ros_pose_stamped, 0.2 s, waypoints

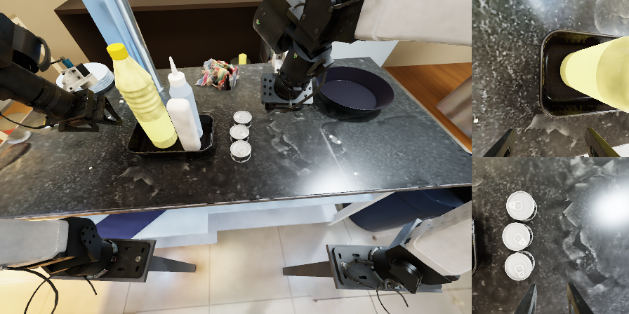R 324 -83 167, 38 8 -92, 3 -100 -7, 32. L 288 349 142, 33 -18 -93, 8 -97 22, 70. Camera -21 2 459, 56 3 -83, 3 -100 -1
right_pose: {position: {x: 0.3242, y: -0.0828, z: 0.1671}, orientation: {x: -0.980, y: -0.009, z: -0.196, w: 0.039}}
right_gripper: {position: 0.0322}
left_pose: {position: {x: 0.2877, y: 0.3490, z: 0.1422}, orientation: {x: 0.980, y: 0.058, z: 0.160, w: 0.104}}
left_gripper: {position: 0.0703}

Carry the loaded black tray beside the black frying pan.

right_pose: {position: {x: 0.3349, y: -0.0396, z: 0.1546}, orientation: {x: -0.980, y: -0.005, z: -0.185, w: 0.075}}
right_gripper: {position: 0.0320}
left_pose: {position: {x: 0.3173, y: 0.3611, z: 0.1246}, orientation: {x: 0.979, y: 0.046, z: 0.153, w: 0.131}}
left_gripper: {position: 0.0704}
